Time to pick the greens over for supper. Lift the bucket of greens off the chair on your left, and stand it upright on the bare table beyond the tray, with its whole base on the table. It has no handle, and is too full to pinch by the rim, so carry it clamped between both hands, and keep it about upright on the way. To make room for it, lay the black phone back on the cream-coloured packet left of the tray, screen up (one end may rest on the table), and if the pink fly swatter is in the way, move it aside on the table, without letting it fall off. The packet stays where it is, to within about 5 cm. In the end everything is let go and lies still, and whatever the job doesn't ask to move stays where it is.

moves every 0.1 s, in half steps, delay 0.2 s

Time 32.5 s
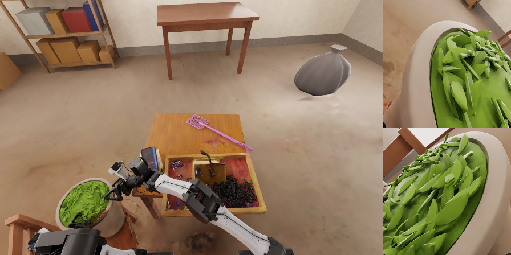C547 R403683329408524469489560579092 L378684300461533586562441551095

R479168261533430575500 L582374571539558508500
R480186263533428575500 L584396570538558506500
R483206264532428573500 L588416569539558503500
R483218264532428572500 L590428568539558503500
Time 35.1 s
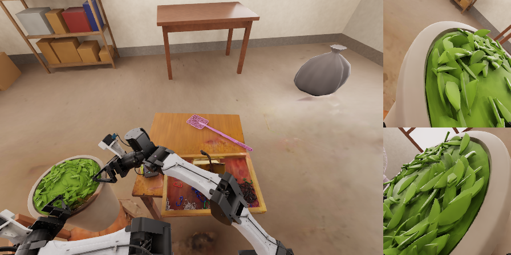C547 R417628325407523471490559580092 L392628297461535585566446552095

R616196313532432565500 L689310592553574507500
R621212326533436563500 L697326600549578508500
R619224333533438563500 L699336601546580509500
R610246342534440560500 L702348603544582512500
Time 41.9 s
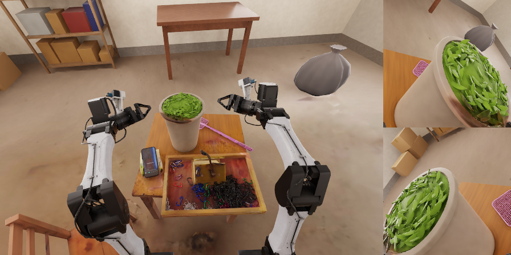C547 R534615405428528563565560547092 L447618393553531579574438475095

R502478489 L497492499
R502478489 L497492499
R502478489 L497490499
R502478489 L497490499
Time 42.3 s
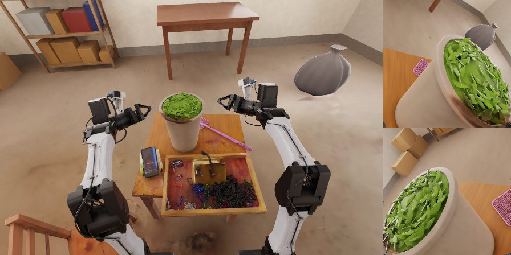C547 R534616405428529563565560547092 L447618393553531579575438475095

R502476489506500498500 L497490499
R502476489506500498500 L498490501
R503478490 L496494501
R503476490 L496496501
R502476489 L496494501
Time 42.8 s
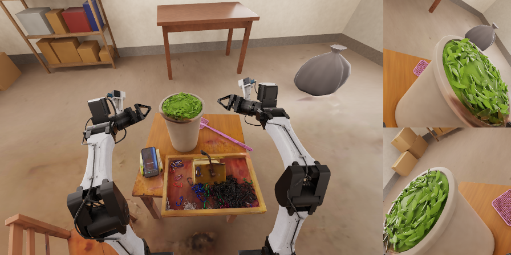C547 R534616405428528563565560547092 L447618392552531579575439475095

R502476489 L496496501
R502476489506500498500 L496494501
R503478490 L496496501
R503476490 L496494501
R503478490 L496494501
R504482492 L496496501
R504482492 L496494501
R504484492 L496496501
R504484492 L496496501
R504484492 L496496501
R504484492 L496494501
R504484492 L496496501
R502486495 L496494501
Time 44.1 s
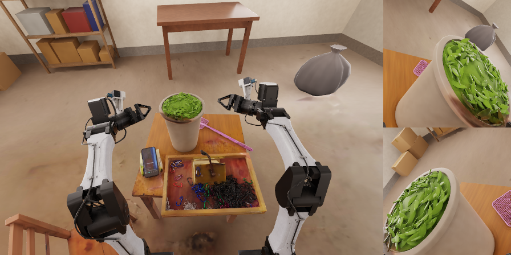C547 R534614404428528563565559548092 L447618392552531579575439475095

R503490497 L498494501
R503494497 L498494501
R503492497 L498494501
R503492497 L498494501
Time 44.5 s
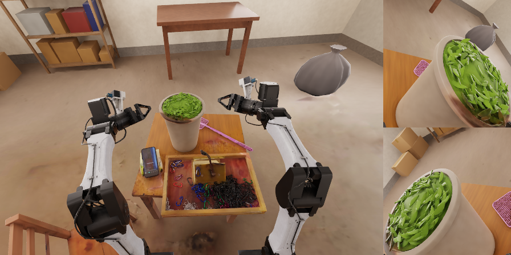C547 R534614404428528563565559548092 L447618392552531580575439475095

R503492497 L498494501
R503492497 L498494501
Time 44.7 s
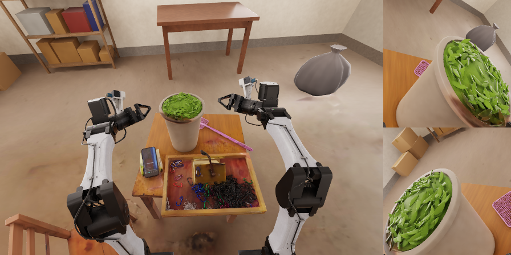C547 R534614404428528563565559548092 L447618392552531580575439475095

done
